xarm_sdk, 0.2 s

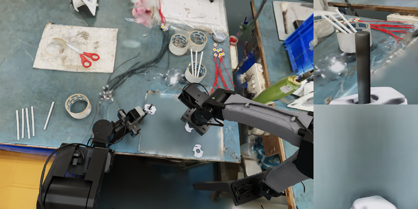R 288 -135 26, 7 -5 -100, -81 -59 -3, 54. L 355 44 91, 39 -92 -6, -92 -38 -12, 7. Camera 128 152 744, 35 -22 -91, -26 -96 13
right.set_servo_cartesian([287.9, -134.9, 26.0, -178.5, -4.5, -54.2])
right.set_gripper_position(499)
left.set_servo_cartesian([355.5, 44.5, 90.8, -117.8, -82.4, -129.3])
left.set_gripper_position(61)

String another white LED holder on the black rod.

right.set_servo_cartesian([286.7, -137.2, 17.6, -180.6, -5.1, -54.5])
right.set_gripper_position(500)
left.set_servo_cartesian([355.5, 44.5, 90.8, -117.9, -82.4, -129.2])
left.set_gripper_position(0)
